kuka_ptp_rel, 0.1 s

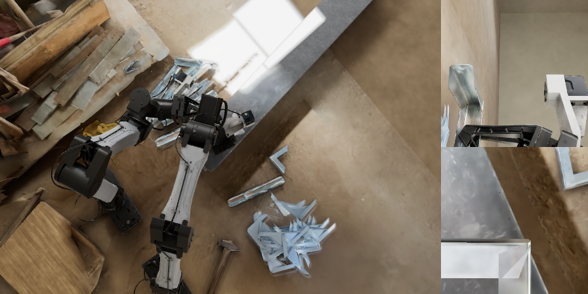R joints 39 125 123 -71 22 47, 416 95 207, 45 -12 -88, -20 -98 3, 15. L joints 27 93 36 59 68 -91, 388 186 252, 76 -65 1, -1 0 100, 49. Camera 242 -98 1319, 11 16 -98, 82 -58 0

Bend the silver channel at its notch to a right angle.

R: PTP_REL {A1 -0.15, A2 0.67, A3 0.19, A4 0.70, A5 -0.21, A6 -0.35}
R: GRIP(0.0)
L: PTP_REL {A1 0.57, A2 -0.52, A3 0.09, A4 -0.56, A5 0.04, A6 -0.06}
L: GRIP(50.0)
